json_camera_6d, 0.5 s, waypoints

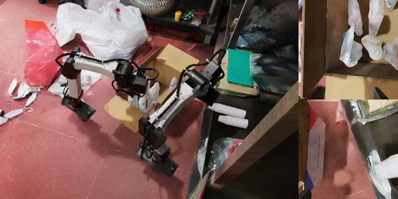R 234 -26 1028, 26 14 95, 81 50 -30, 94. L -95 -59 1183, 6 8 100, 77 63 -10, 58. Camera 1314, 1 -54 -84
{"right": {"position": [0.234, -0.026, 1.028], "rotation": [0.520, -0.854, -0.020, 0.812, 0.502, -0.297], "gripper": 0.094}, "left": {"position": [-0.095, -0.059, 1.183], "rotation": [0.634, -0.773, 0.024, 0.771, 0.630, -0.097], "gripper": 0.058}}

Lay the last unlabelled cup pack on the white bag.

{"right": {"position": [0.233, -0.026, 1.028], "rotation": [0.520, -0.854, -0.021, 0.813, 0.502, -0.296], "gripper": 0.094}, "left": {"position": [-0.099, -0.032, 1.306], "rotation": [0.589, -0.807, 0.051, 0.807, 0.583, -0.095], "gripper": 0.057}}
